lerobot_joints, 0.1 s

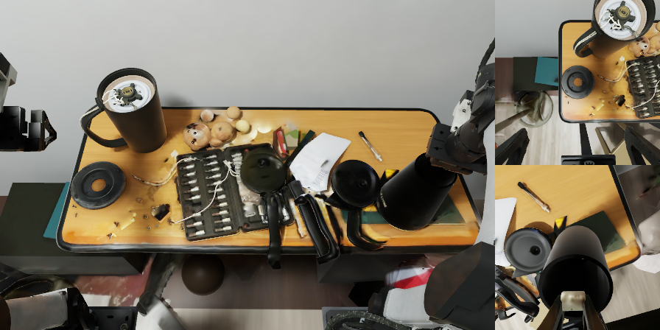R joints -21 84 85 -77 1 1, 272 -407 218, 22 -10 -97, -38 -93 1, 20. L joints 13 76 97 -84 7 11, 270 343 312, 46 -1 -89, 0 -100 1, 93. Camera -78 -37 826, 49 0 -87, 0 -100 0
{"right_j1.pos": -21.2, "right_j2.pos": 83.6, "right_j3.pos": 84.6, "right_j4.pos": -77.0, "right_j5.pos": 0.6, "right_j6.pos": 0.9, "right_grip.pos": 22, "left_j1.pos": 13.3, "left_j2.pos": 76.2, "left_j3.pos": 97.4, "left_j4.pos": -84.3, "left_j5.pos": 6.7, "left_j6.pos": 11.5, "left_grip.pos": 100}

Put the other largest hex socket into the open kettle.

{"right_j1.pos": -21.8, "right_j2.pos": 84.0, "right_j3.pos": 77.4, "right_j4.pos": -69.7, "right_j5.pos": 0.5, "right_j6.pos": 0.2, "right_grip.pos": 14, "left_j1.pos": 13.3, "left_j2.pos": 76.2, "left_j3.pos": 97.4, "left_j4.pos": -84.3, "left_j5.pos": 6.7, "left_j6.pos": 11.5, "left_grip.pos": 100}
